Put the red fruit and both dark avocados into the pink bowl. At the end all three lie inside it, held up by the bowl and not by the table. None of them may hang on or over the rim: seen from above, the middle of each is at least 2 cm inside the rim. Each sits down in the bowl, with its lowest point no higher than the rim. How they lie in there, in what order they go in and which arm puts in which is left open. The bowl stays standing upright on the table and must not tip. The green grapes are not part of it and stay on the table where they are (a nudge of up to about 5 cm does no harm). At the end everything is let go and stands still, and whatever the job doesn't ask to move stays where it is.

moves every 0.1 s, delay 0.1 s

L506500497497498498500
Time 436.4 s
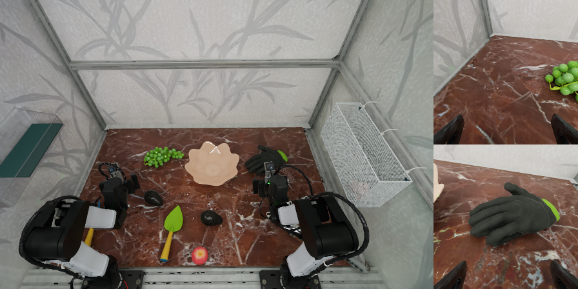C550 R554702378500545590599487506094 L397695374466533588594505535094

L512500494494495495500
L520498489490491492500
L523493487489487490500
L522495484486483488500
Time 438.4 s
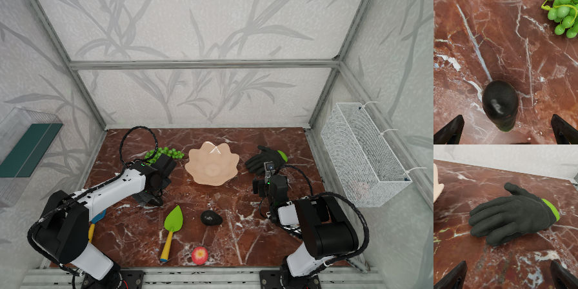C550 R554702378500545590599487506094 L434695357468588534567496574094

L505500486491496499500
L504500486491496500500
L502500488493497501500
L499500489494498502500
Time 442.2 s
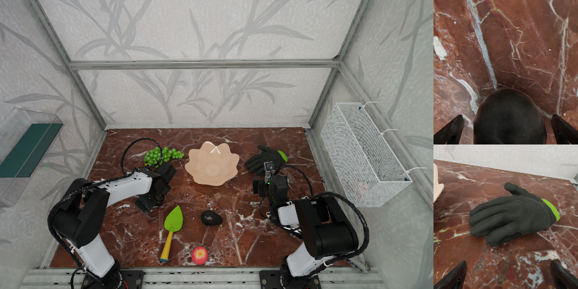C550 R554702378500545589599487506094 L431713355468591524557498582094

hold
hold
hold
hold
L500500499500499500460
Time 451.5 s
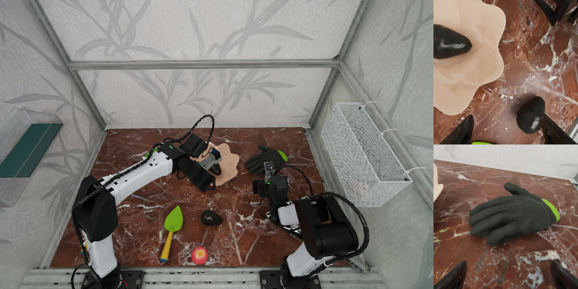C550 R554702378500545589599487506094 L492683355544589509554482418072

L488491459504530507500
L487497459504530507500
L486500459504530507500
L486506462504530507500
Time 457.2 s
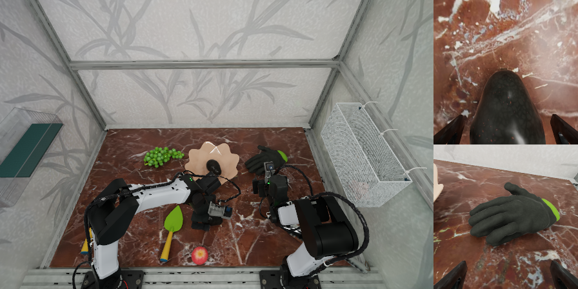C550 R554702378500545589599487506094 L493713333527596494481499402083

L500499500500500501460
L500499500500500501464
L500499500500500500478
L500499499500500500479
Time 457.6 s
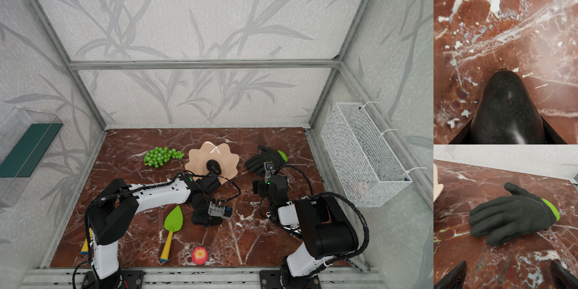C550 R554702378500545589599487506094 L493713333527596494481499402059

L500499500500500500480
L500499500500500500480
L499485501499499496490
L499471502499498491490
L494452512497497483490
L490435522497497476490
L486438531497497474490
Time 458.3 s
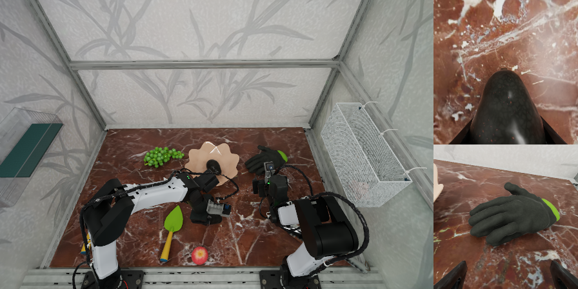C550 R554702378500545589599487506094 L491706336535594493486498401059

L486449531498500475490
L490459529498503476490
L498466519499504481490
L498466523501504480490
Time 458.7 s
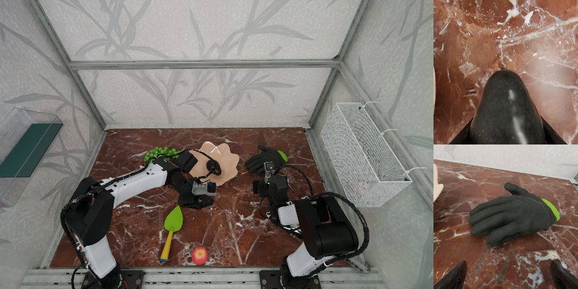C550 R554702378500545589599487506094 L483697347551586493492497400059

L495469526501504479490
L492471530500503478490
L492476527500503481490
L496479522500504483490
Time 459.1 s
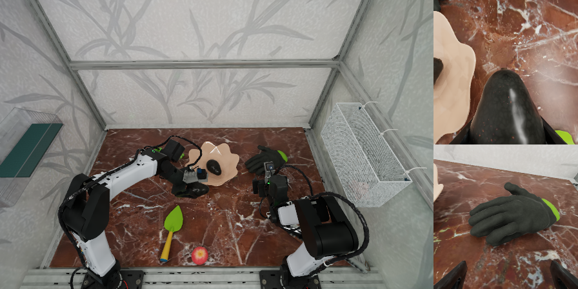C550 R554702378500545589599487506094 L479692357562578494494497400059

L499480517500505484490
L500479516500504484490
L498480515501503485490
L498482513501502487490
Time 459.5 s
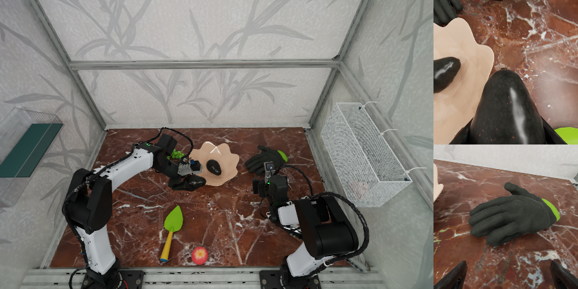C550 R554702378500545589599487506094 L477690362569572493493496400059

L500482510501503488490
L501482510501503489490
L500483509501503489490
L499484509501502489490
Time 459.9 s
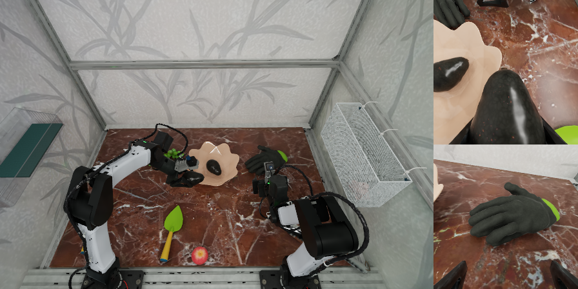C550 R554702378500545589599487506094 L476689365572569492492496400059

L499484509501502489490
L501484507502502490490
L503485505502502491490
L503485503502502492490
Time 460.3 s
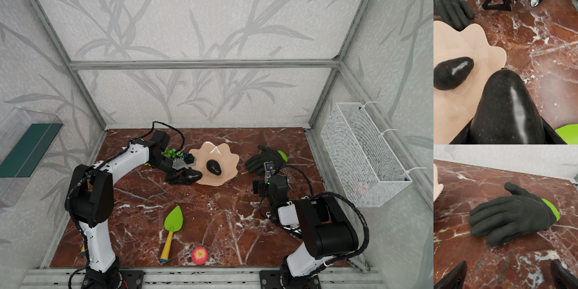C550 R554702378500545589599487506094 L475688366574566492493496400059

L503486503502502493490
L503486503502502493490
L503486503502502493490
L503488503502502494490
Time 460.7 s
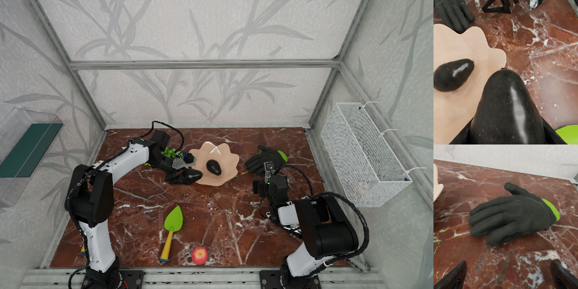C550 R554702378500545589599487506094 L475687367576565492492497400059

L502492501501501496490
L501495500
hold
hold
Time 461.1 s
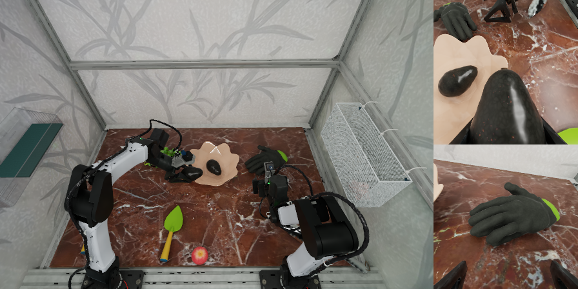C550 R554702378500545589599487506094 L476685367578562491491498400059

hold
hold
L505503512
L510507523
L515515533
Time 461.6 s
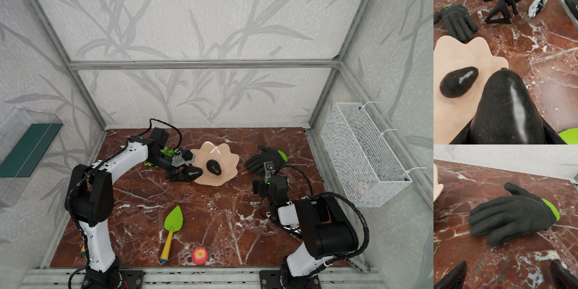C550 R554702378500545589599487506094 L477684372579561493491500400059

L517522533
L516522529
L512516520
L510516512
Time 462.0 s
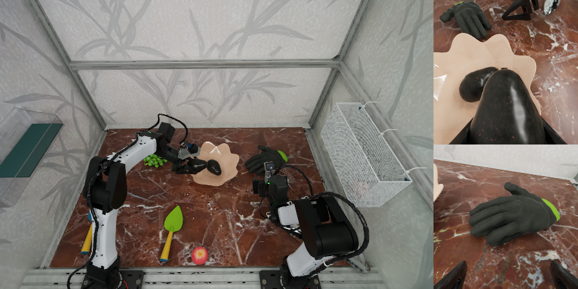C550 R554702378500545589599487506094 L481691382579561493491500400059

L508517506
L508519505
L508519506
L508516506
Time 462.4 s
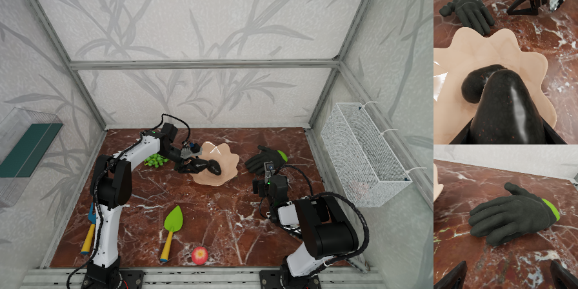C550 R554702378500545589599487506094 L481695384578561492491498400059

L508512506
L508511505
L507511505
L507512505
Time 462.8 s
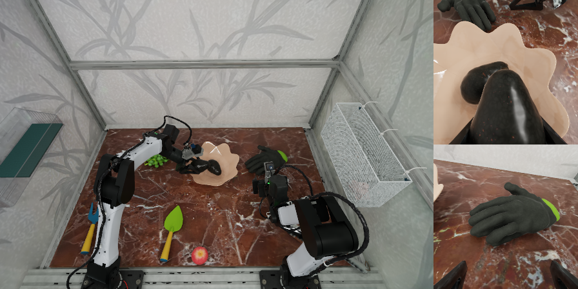C550 R554702378500545589599487506094 L482697385579561492491498400059

L507511504
L506509503
L505506502
L505504501
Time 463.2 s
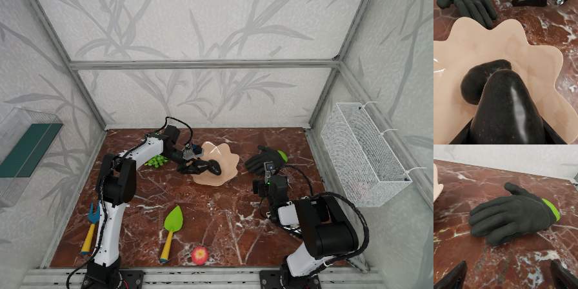C550 R554702378500545589599487506094 L482699386579561492491498400059

L505504501
L505505500
L505505500
L504504500
L502504500
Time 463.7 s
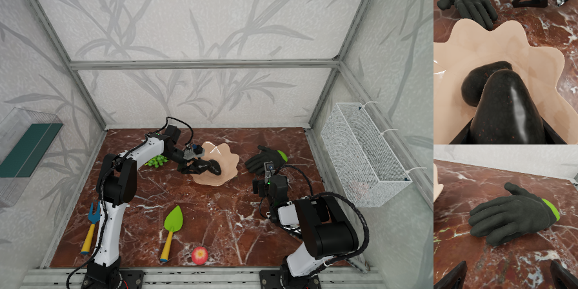C550 R554702378500545589599487506094 L484700386579561492491498400059

L500503501
L499502501
L499502501
L499501501
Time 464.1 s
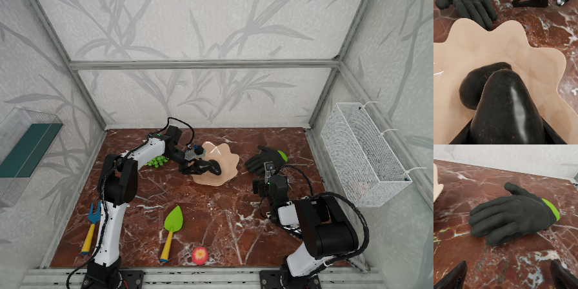C550 R554702378500545589599487506094 L484700386579561492491498400059

L499501501
L499501500
hold
hold
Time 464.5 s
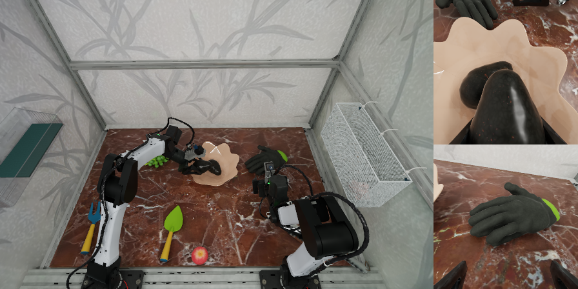C550 R554702378500545589599487506094 L484700386578562492491498400059

hold
hold
L500500500500500500517
L500500500500500500517
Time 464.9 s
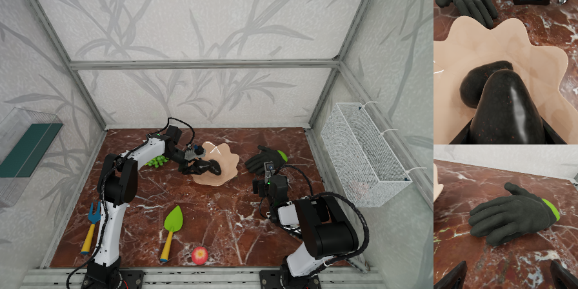C550 R554702378500545589599487506094 L484700386578562492491498400067

L500500500500500500514
hold
hold
hold
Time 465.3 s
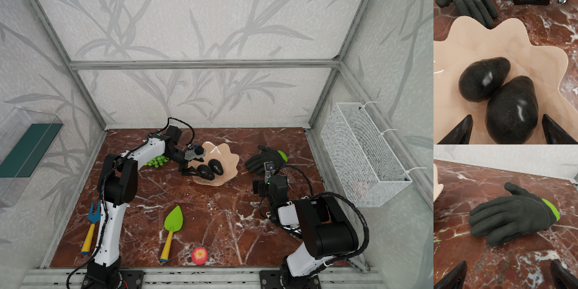C550 R554702378500545589599487506094 L484700386578562492491498400074

L500486498499496501500
L499472497497492503500
L498457481495486505500
L497442464495481507500
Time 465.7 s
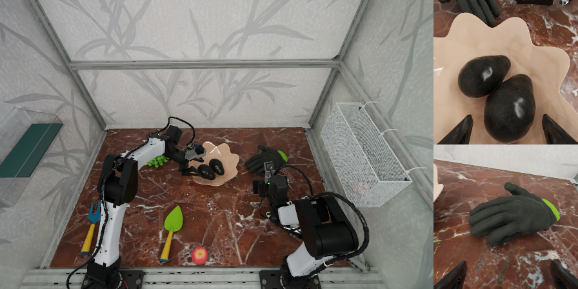C550 R554702378500545589599487506094 L484699385576564494497493400074

L497448453496480506500
L498462457499481505500
L496483462498481505500
L495498477497484505500
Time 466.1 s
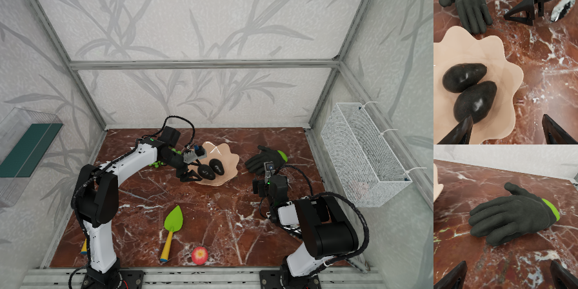C550 R554702378500545589599487506094 L484686368572569502513489402074

L495500477498484505500
L495497475500484504500
L494496464500483504500
L497491475502487502500
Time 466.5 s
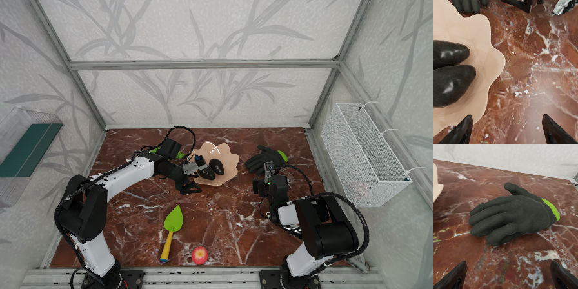C550 R554702378500545589599487506094 L483689354566575506528483406074

L497492478502486502500
L496496477501484503500
L493501466499482505500
L496497474501486503500
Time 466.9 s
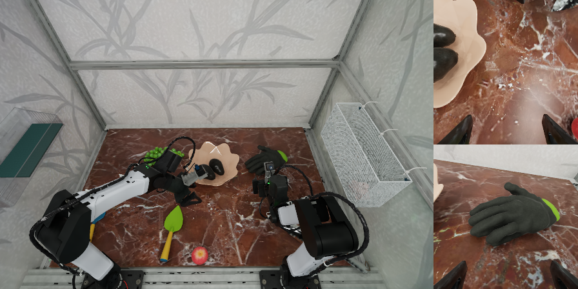C550 R554702378500545589599487506094 L482690343561579511539482410074

L495496477501484502500
L494499476501483503500
L492502468499481504500
L495499476500485503500
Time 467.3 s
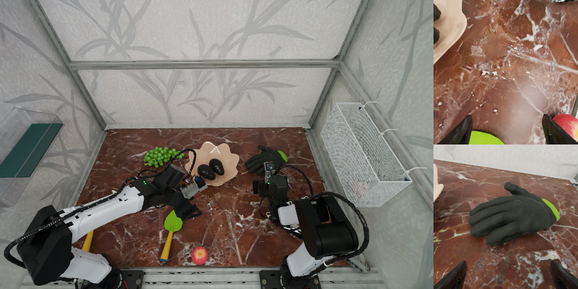C550 R554702378500545589599487506094 L483690331556581516549483415074

L493500477500483503500
L490503474499482504500
L488506464498481506500
L490503474499483504500
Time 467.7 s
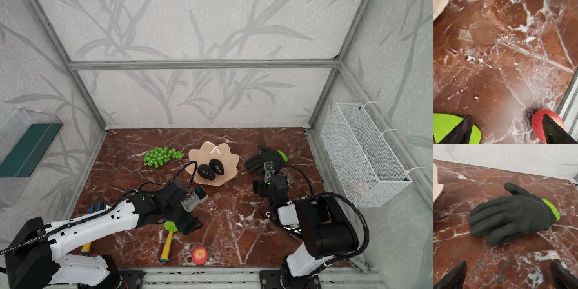C550 R554702378500545589599487506094 L483691321551584519558483420074

L488504476498481504500
L487507474498480505500
L486508468498480506500
L487506475499483505500
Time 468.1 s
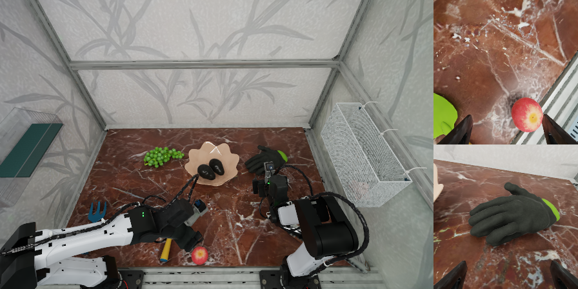C550 R554702378500545589599487506094 L483692309545587521567483428074

L485505483499482504500
L485505487500483504500
L486504488500484504500
L488503489501487503500
